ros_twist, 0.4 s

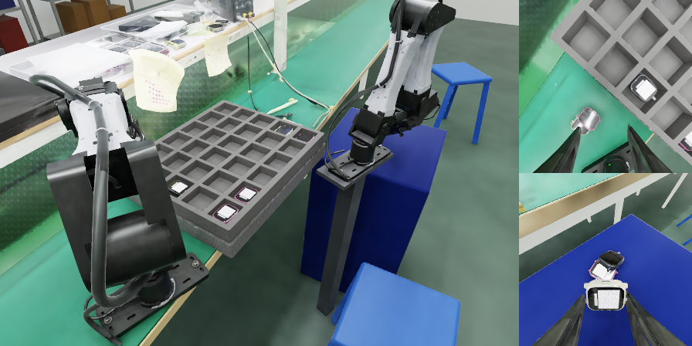R 111 -554 -39, 73 -24 -64, -34 -94 -3, 51. L 161 244 119, 28 -21 -94, -56 -83 2, 60. Camera -402 403 581, 59 -51 -62, -65 -76 0

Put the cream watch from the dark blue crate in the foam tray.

right_twist: {linear: {x: 0.001, y: -0.002, z: 0.001}, angular: {x: 0.00, y: 0.00, z: 0.00}}
right_gripper: {position: 0.041}
left_twist: {linear: {x: -0.001, y: 0.000, z: -0.001}, angular: {x: 0.00, y: 0.01, z: -0.01}}
left_gripper: {position: 0.059}
